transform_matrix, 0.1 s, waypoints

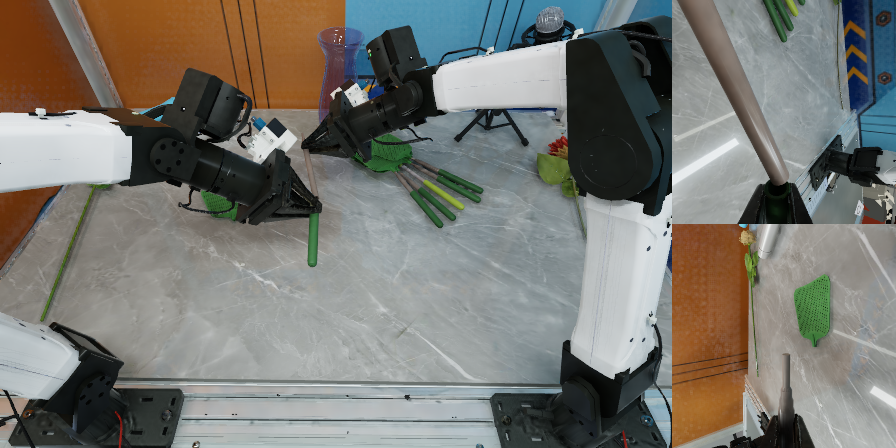R 381 47 156, 10 86 -50, 8 -50 -86, 9. L 238 39 152, 14 -80 -59, -20 -61 77, 13. Camera -157 -1 541, 68 1 -73, 1 -100 0
right matrix: 0.992 0.078 0.098 0.381 -0.045 -0.504 0.862 0.047 0.117 -0.860 -0.497 0.156; gripper: 0.009
left matrix: 0.969 -0.202 0.140 0.238 -0.011 -0.605 -0.796 0.039 0.245 0.770 -0.589 0.152; gripper: 0.013

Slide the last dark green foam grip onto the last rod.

right matrix: 0.991 0.079 0.109 0.381 -0.054 -0.509 0.859 0.047 0.124 -0.857 -0.500 0.156; gripper: 0.000
left matrix: 0.966 -0.221 0.134 0.244 -0.027 -0.602 -0.798 0.038 0.258 0.767 -0.588 0.151; gripper: 0.000
